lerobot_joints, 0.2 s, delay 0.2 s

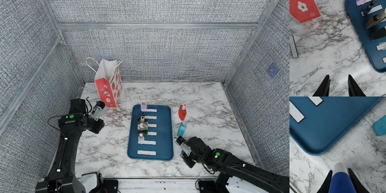R joints 47 53 22 -28 1 2, 157 -142 54, 37 36 -86, 70 -71 0, 25. L joints 11 67 60 -58 17 32, 269 303 184, 44 -22 -87, -43 -90 1, 32. Camera -119 58 896, 63 1 -78, 1 -100 -1
{"right_j1.pos": 47.3, "right_j2.pos": 52.7, "right_j3.pos": 21.7, "right_j4.pos": -28.0, "right_j5.pos": 1.2, "right_j6.pos": 2.1, "right_grip.pos": 26, "left_j1.pos": 10.9, "left_j2.pos": 67.0, "left_j3.pos": 59.5, "left_j4.pos": -58.3, "left_j5.pos": 17.4, "left_j6.pos": 32.4, "left_grip.pos": 33}

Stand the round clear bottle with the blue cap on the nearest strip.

{"right_j1.pos": 58.1, "right_j2.pos": 61.5, "right_j3.pos": 34.9, "right_j4.pos": -30.8, "right_j5.pos": 12.5, "right_j6.pos": 20.7, "right_grip.pos": 0, "left_j1.pos": 10.9, "left_j2.pos": 67.0, "left_j3.pos": 59.5, "left_j4.pos": -58.2, "left_j5.pos": 17.4, "left_j6.pos": 32.4, "left_grip.pos": 33}
